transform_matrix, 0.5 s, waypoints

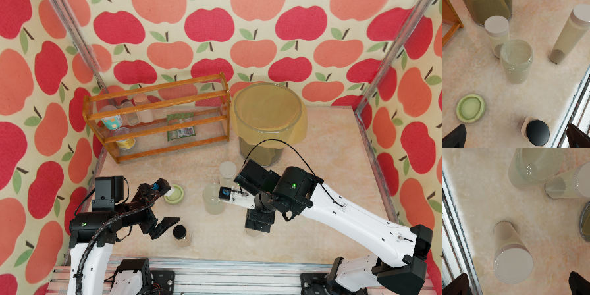R 175 -42 230, 24 19 -95, 96 -17 21, 95. L 170 208 225, 43 -61 -67, -83 -56 -2, 95. Camera -97 33 919, 57 3 -82, 2 -100 -2
right matrix: 0.125 0.962 0.243 0.175 0.966 -0.173 0.190 -0.042 0.225 0.211 -0.951 0.230; gripper: 0.095
left matrix: 0.361 -0.829 0.427 0.170 -0.559 -0.559 -0.613 0.208 0.746 -0.017 -0.665 0.225; gripper: 0.095

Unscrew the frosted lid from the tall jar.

right matrix: 0.003 0.997 0.082 0.173 0.994 -0.012 0.108 -0.059 0.109 0.082 -0.991 0.230; gripper: 0.096
left matrix: 0.361 -0.831 0.422 0.170 -0.561 -0.556 -0.614 0.208 0.745 -0.015 -0.667 0.225; gripper: 0.096
